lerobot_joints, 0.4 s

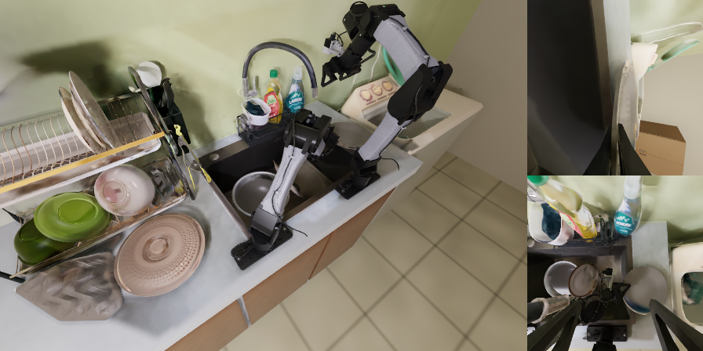R joints -14 77 99 -84 -6 -12, 279 -278 513, 47 0 -88, -2 -100 -1, 92. L joints -65 137 77 40 7 -78, 236 -335 230, 26 -89 -36, -6 -39 92, 7. Camera -248 393 885, 55 -37 -75, -56 -83 0
{"right_j1.pos": -14.2, "right_j2.pos": 77.3, "right_j3.pos": 99.4, "right_j4.pos": -84.2, "right_j5.pos": -6.1, "right_j6.pos": -11.5, "right_grip.pos": 100, "left_j1.pos": -65.3, "left_j2.pos": 137.4, "left_j3.pos": 77.1, "left_j4.pos": 39.7, "left_j5.pos": 7.4, "left_j6.pos": -78.5, "left_grip.pos": 7}

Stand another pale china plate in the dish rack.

{"right_j1.pos": -14.2, "right_j2.pos": 77.3, "right_j3.pos": 99.4, "right_j4.pos": -84.2, "right_j5.pos": -6.1, "right_j6.pos": -11.5, "right_grip.pos": 100, "left_j1.pos": -65.9, "left_j2.pos": 119.8, "left_j3.pos": 75.8, "left_j4.pos": 23.7, "left_j5.pos": 5.9, "left_j6.pos": -82.8, "left_grip.pos": 0}
